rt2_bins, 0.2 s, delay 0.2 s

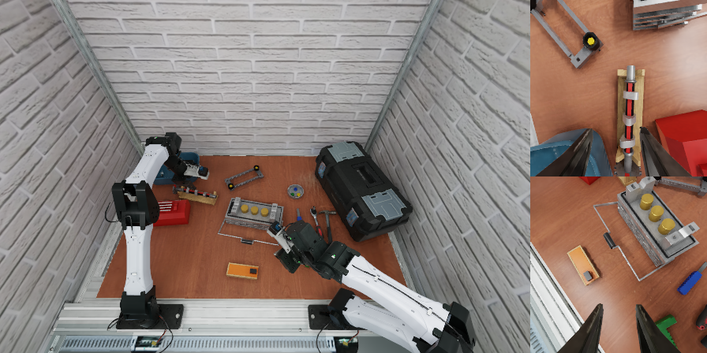R 170 -115 146, 40 47 -79, 76 -65 -1, 39. L 491 238 102, 7 -36 -93, -96 23 -17, 50. Camera -123 -59 886, 64 0 -77, 0 -100 1

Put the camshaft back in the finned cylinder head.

0 128 128 127 128 128 128 139 128 128 125 127 130 127 113
